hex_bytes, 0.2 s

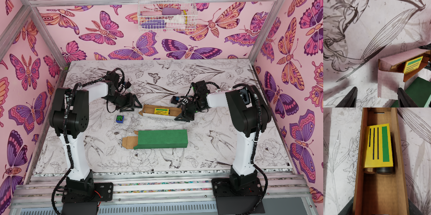R 78 863 520, -69 72 10, 13 -1 99, 54. L -130 837 542, 65 76 7, 76 -64 -9, 56. Camera 877, 0 84 54, 100 0 0

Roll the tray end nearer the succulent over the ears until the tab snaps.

8008008008008008007417DD895877800800800616
